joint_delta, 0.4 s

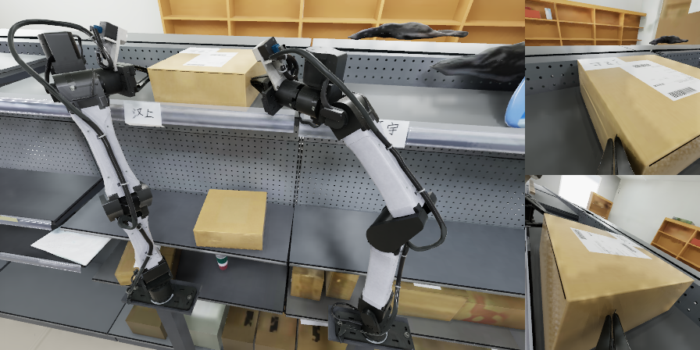R joints 59 97 140 -42 4 -23, 235 55 592, 57 82 2, 75 -53 39, 0. L joints 47 88 155 -80 76 9, 232 320 600, 87 -48 -5, -48 -87 7, 0. Camera -399 -72 791, 80 14 -59, 17 -99 0

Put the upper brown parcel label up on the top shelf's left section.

R551580513594510515500 L607497504518562532500
